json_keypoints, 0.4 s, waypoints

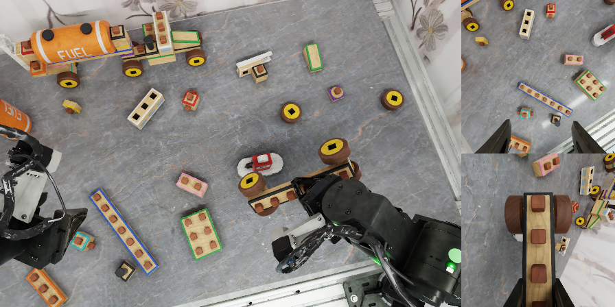R 223 -135 190, 58 29 -76, 66 38 64, 31. L 267 239 277, 38 -27 -88, -56 -83 1, 65. Camera 162 7 759, 26 -6 -96, -22 -98 0
{"right": {"points": [154.2, -170.3, 281.8, 206.3, -145.1, 173.6, 240.2, -125.8, 206.5]}, "left": {"points": [221.0, 271.3, 382.9, 243.5, 203.9, 277.4, 290.6, 274.3, 276.4]}}

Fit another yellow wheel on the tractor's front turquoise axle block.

{"right": {"points": [173.8, -209.2, 267.8, 200.2, -177.4, 154.7, 217.5, -170.9, 162.3]}, "left": {"points": [230.0, 311.8, 347.2, 274.4, 256.9, 241.2, 296.2, 339.5, 242.0]}}
